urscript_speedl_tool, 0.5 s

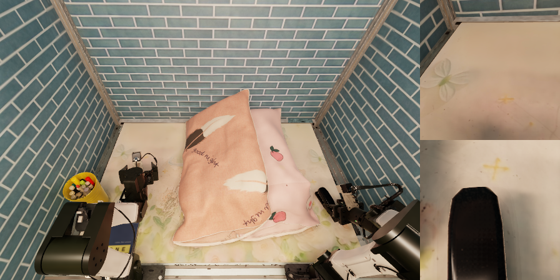R 512 767 303, -20 69 70, 97 2 25, 67. L -291 691 433, -29 34 90, 96 16 25, 96. Camera 801, 1 77 64, 100 -1 0

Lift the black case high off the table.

speedl(in_tool([0.000, -0.001, 0.001, 0.00, 0.00, 0.00]), a=5) # right
rq_move(78) # right
speedl(in_tool([0.000, 0.000, 0.000, 0.00, 0.00, 0.00]), a=5) # left
rq_move(0) # left
